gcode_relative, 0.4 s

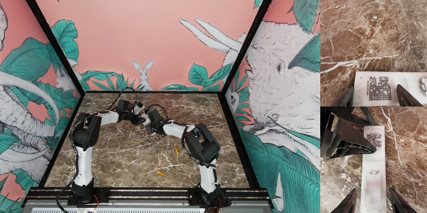R 391 4 52, 49 34 -80, 57 -82 0, 53. L 476 73 27, 36 -67 -65, -80 -58 16, 65. Camera -119 -57 880, 63 0 -77, 1 -100 0

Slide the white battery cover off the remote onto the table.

T1 G91 G1 X1.0 Y-0.1 Z1.5 A-0.1 B0.0 C-0.4 S38.3
T2 G91 G1 X0.0 Y0.0 Z0.0 A0.0 B0.0 C0.0 S63.5
